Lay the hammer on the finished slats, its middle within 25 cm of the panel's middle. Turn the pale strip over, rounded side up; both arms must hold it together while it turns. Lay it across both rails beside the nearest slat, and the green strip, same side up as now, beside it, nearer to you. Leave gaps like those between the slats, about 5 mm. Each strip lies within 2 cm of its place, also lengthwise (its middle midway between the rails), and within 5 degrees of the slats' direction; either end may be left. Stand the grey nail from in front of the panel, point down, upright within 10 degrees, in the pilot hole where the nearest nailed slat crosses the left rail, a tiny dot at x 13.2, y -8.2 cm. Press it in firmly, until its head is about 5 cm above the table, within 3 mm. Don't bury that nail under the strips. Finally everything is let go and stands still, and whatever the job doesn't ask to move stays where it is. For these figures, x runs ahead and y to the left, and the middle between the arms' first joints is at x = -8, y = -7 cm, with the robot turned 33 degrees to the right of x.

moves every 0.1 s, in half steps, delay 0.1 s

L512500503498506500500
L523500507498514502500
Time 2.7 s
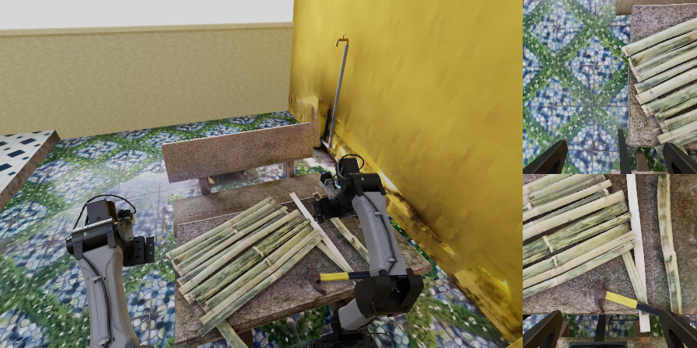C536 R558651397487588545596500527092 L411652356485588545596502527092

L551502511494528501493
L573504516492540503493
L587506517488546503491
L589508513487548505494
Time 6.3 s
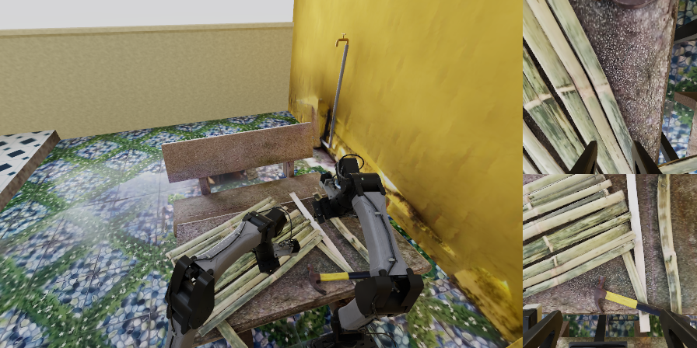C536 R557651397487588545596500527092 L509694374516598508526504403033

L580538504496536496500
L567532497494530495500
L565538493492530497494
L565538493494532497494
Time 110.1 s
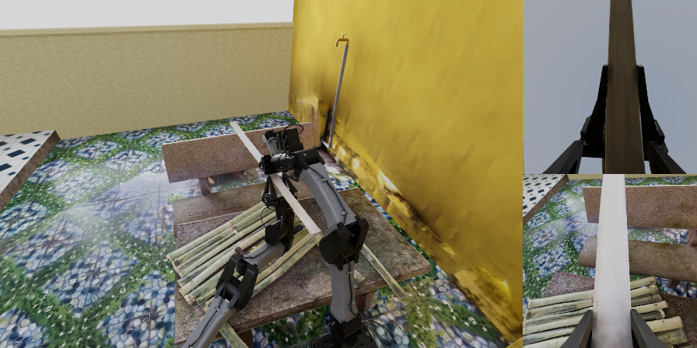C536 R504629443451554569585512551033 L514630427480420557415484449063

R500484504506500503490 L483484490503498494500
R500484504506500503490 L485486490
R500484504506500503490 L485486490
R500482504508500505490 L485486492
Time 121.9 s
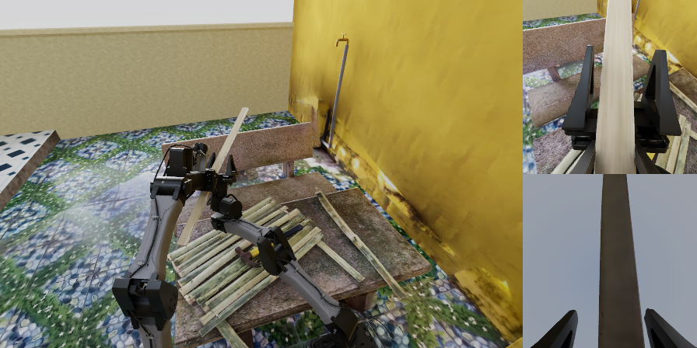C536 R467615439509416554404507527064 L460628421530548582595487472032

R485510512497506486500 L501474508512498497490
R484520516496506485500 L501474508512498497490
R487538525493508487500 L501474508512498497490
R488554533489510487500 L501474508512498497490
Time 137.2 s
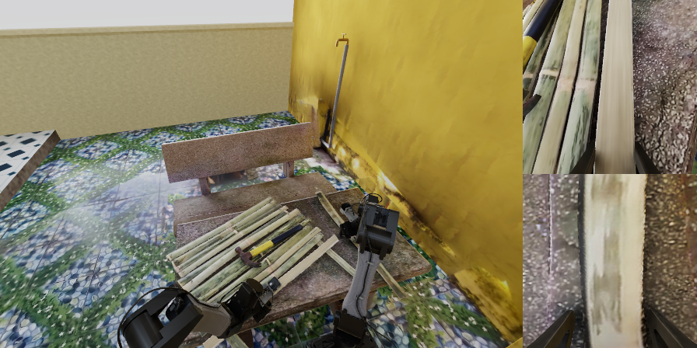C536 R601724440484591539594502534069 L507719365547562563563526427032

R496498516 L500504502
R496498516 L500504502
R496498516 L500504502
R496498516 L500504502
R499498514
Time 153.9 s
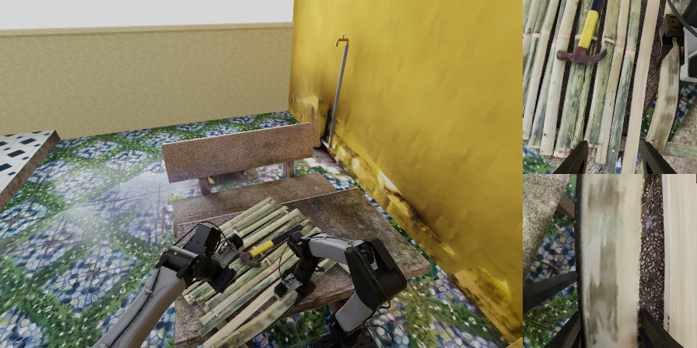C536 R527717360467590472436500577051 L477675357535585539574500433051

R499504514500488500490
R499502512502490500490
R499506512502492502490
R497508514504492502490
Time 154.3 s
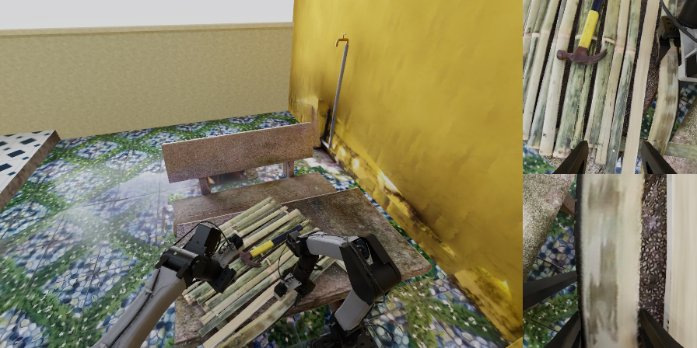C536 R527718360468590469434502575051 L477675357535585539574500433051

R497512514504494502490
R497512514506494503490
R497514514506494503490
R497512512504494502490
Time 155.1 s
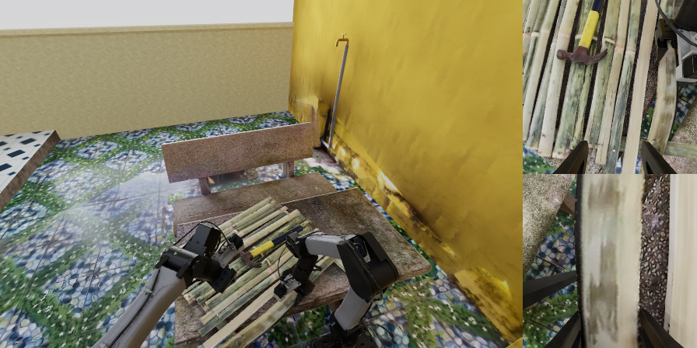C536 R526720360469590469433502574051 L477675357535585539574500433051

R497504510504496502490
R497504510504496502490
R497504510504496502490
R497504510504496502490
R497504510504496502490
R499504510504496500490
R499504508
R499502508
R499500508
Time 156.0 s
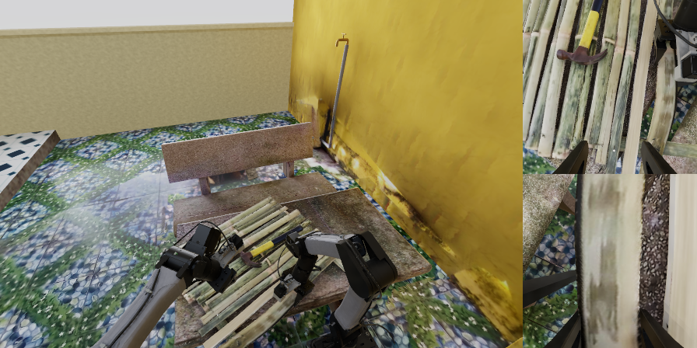C536 R526720360468590469432502574051 L477675357535585539574500433051

R499500506
R499500506
R499500506
R499500506
R499500506
R499500506
R499500506
R501500506
R501500506502498500514
R499498506502498500510
R499498506502500500509
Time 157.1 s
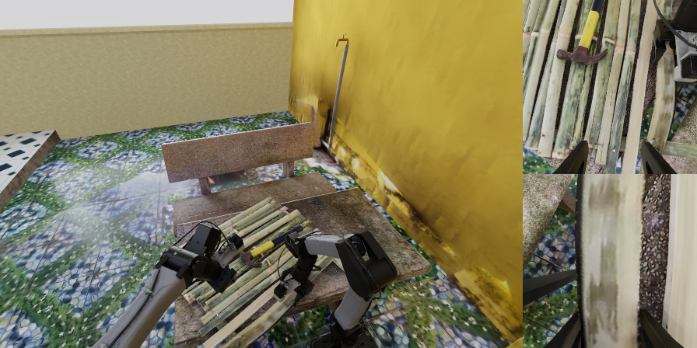C536 R526721361469590469431501573056 L477675357535585539574500433052

R499498506
R500498504
R502498504
R502498504
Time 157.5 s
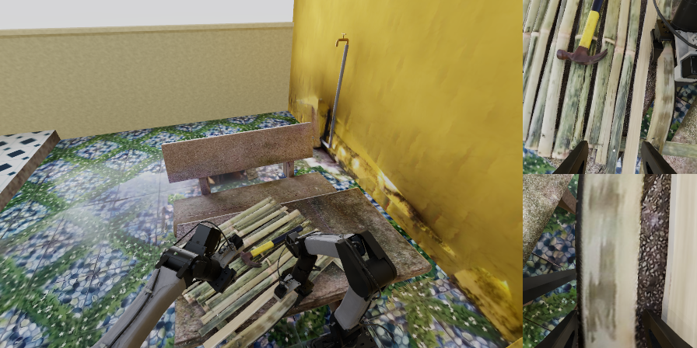C536 R526721361468590469431500572060 L477675357535585539574500433052

R502498502
R502486502
R502474502
R502446502
R504422498
R504404502502504498500
R506400503502506498500
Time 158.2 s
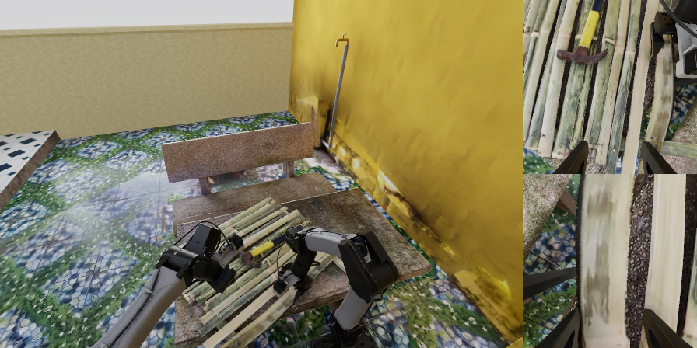C536 R525714364467590472431497572060 L477675357535585539574500433052

R510404519508512499500
R512408539516520500500
R516410556524526501500
R517410564528528501500
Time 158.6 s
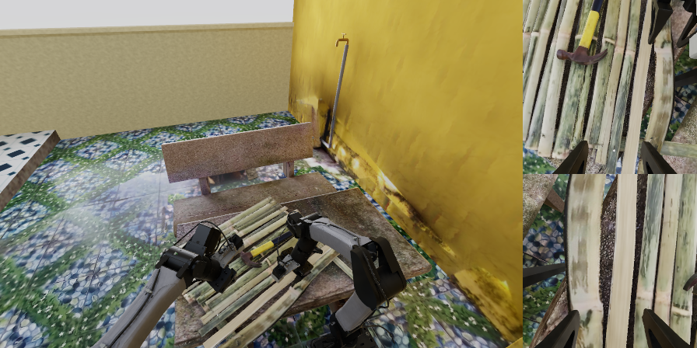C536 R523700371462591482434487574060 L477675357535585539574500433052

R520416558528528499500
R522422555526528499500
R524430543522528498500
R524434539520526500500
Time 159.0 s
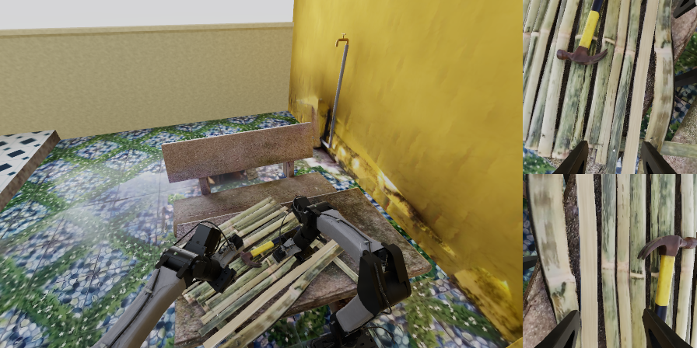C536 R523688382458591501442472577060 L477675357535585539574500433052

R525440533518524500500
R523442529518522500500
R522446524516522500500
R522446522516520500500
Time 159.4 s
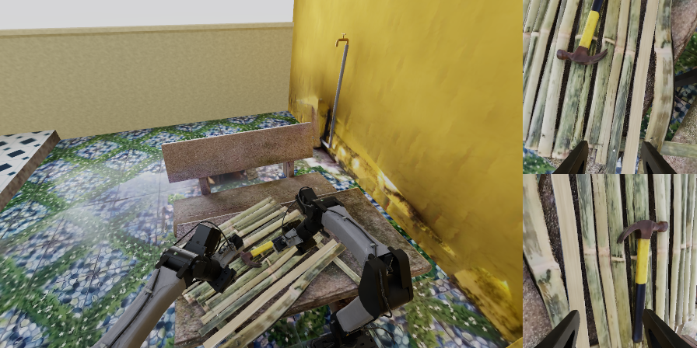C536 R525681387456589512448464578060 L477675357535585539574500433052

R520454516514518501500
R521460512512518499500
R517470506508514499500
R514474505506512499500
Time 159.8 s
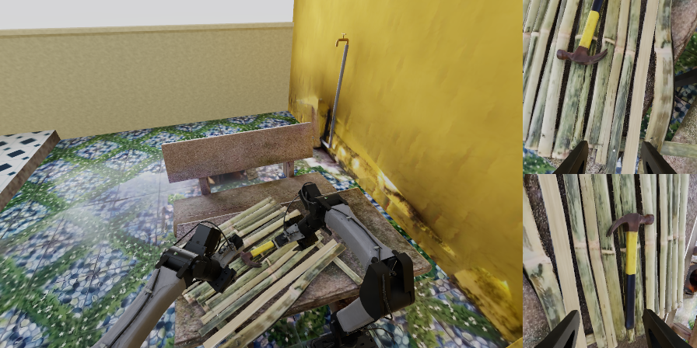C536 R526676390456588518452460578060 L477675357535585539574500433052

R514478503506512499500
R514482501504512498500
R514482501504512498500
R514482501504512498500
R514482501504512498500
R514482501504510498500
R514482501504510498500
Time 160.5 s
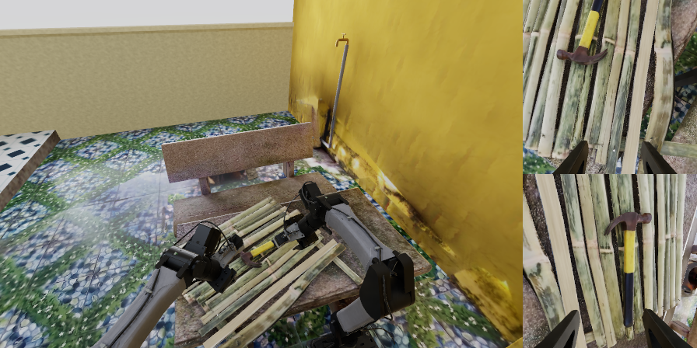C536 R526676390456588519452460578060 L477675357535585539574500433052

R514482501504510498500
R514482501506510499500
R514482501506510499500
R510482501504510498500
R510486501504508498500
R508486501504508498500
R508488501502508500500
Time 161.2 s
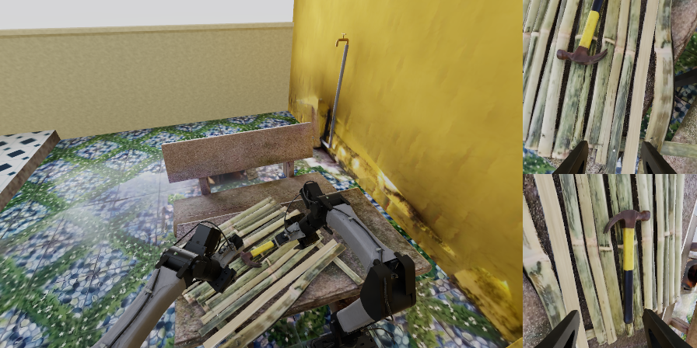C536 R527675390457588520453459578060 L477675357535585539574500433052

R508488501502506500500
R508488501504506500500
R506488501504506500500
R506488499504506500500
R506488501504506500500
R506488501504506500500
R506488501504506500500
R506488501504506500500
R506488501504506500500
R506490501502506500500
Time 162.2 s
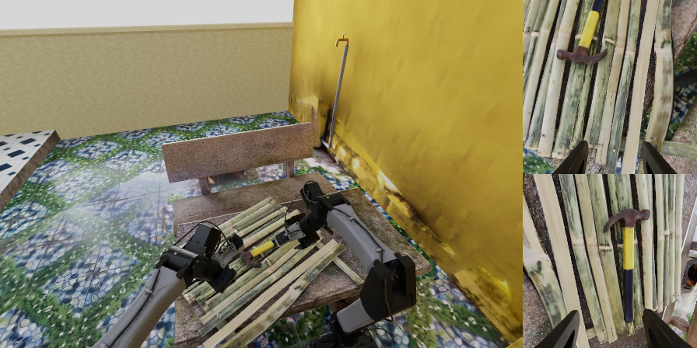C536 R527674390457588521454459579060 L477675357535585539574500433052

R504494500
R502496502
hold
hold
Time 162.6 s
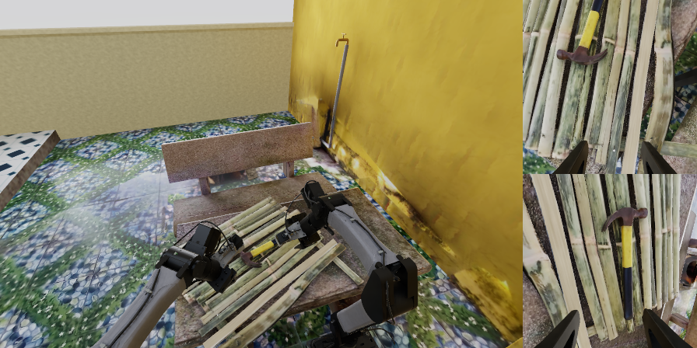C536 R528674390457587522456458579060 L477675357535585539574500433052

hold
hold
hold
hold
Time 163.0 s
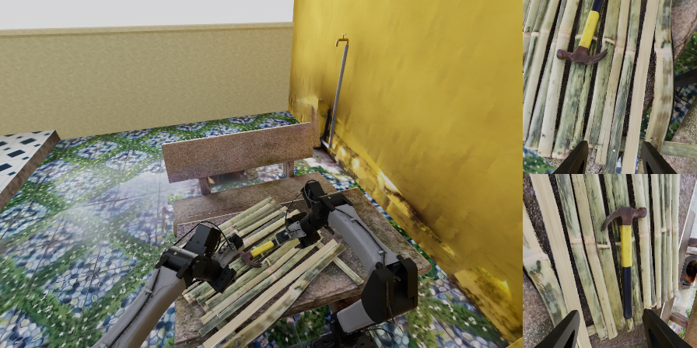C536 R528673390457587523456458579060 L477675357535585539574500433052

hold
hold
hold
hold
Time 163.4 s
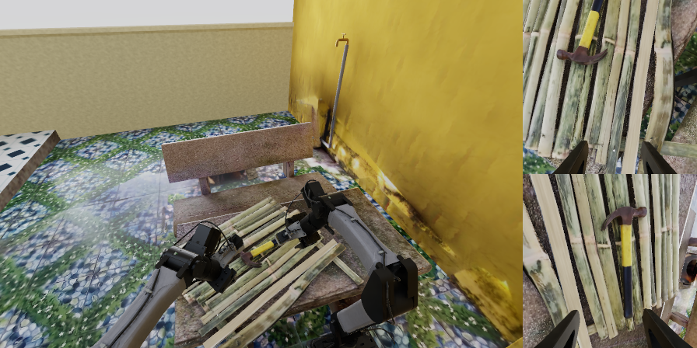C536 R528673390457588523456458579060 L477675357535585539574500433052

hold
hold
hold
hold
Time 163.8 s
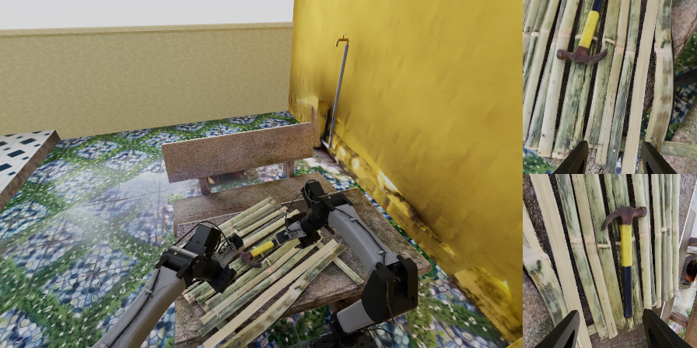C536 R528673390457588523456458579060 L477675357535585539574500433052

hold
hold
hold
hold
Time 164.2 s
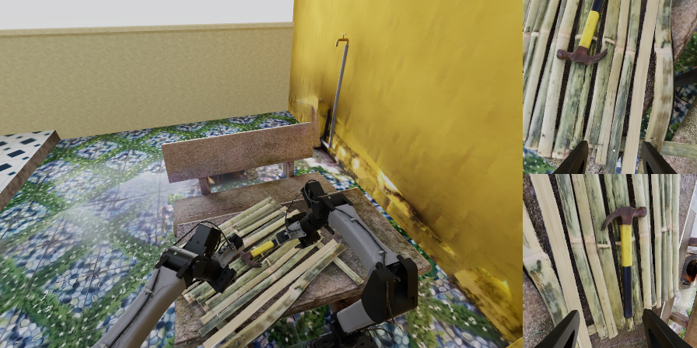C536 R528673390457588523456458579060 L477675357535585539574500433052

done
